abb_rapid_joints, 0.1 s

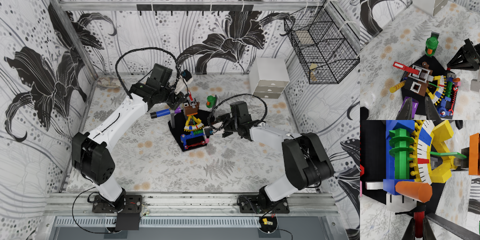R joints 19 92 46 -3 -22 -87, 345 -117 82, 45 55 -71, 74 21 63, 11. L joints -30 98 91 -40 19 17, 377 33 250, 43 -57 -70, -80 -59 -1, 16. Camera -125 39 903, 52 1 -86, 0 -100 -1
T_ROB_R: MoveAbsJ [19.5,92.0,45.6,-3.4,-21.9,-87.1], vmax, fine, tool0;
T_ROB_R: g_MoveTo 11.0;
T_ROB_L: MoveAbsJ [-29.6,97.6,90.7,-40.4,18.5,16.7], vmax, fine, tool0;
T_ROB_L: g_MoveTo 15.5;

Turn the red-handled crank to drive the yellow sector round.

T_ROB_R: MoveAbsJ [19.6,90.0,45.2,-4.5,-21.8,-87.1], vmax, fine, tool0;
T_ROB_R: g_MoveTo 0.0;
T_ROB_L: g_MoveTo 16.2;
